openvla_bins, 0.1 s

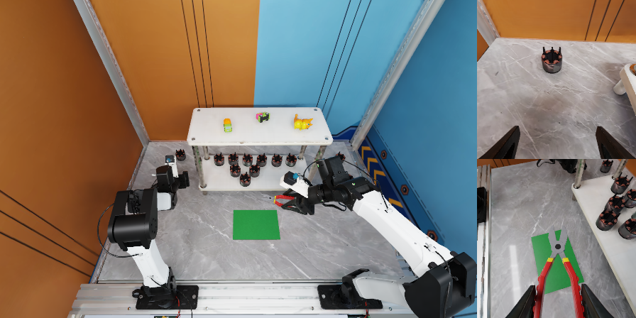R 161 142 747, -73 29 62, 26 -72 64, 46. L -278 67 999, -6 -35 93, 100 -6 4, 79. Camera 874, 0 -66 -76

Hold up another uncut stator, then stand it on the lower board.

128 128 128 128 128 128 121 126 121 142 127 128 127 212
